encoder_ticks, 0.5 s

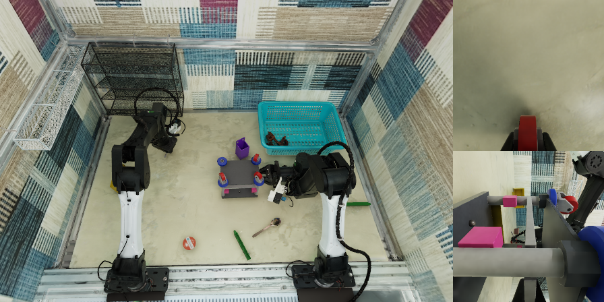R joints 6 129 47 80 -85 -94, 345 -99 81, -2 100 0, 1 0 100, 6. L joints -4 140 121 -61 5 24, 511 254 23, 15 -9 -98, -48 -88 1, 21. Camera -168 33 982, 57 -3 -82, -2 -100 1
2117,3517,2577,2953,1076,984,6,1999,3642,3421,1357,2103,2323,21

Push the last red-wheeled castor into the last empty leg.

2117,3517,2577,2953,1076,984,0,1962,3383,3127,1549,2229,2334,0
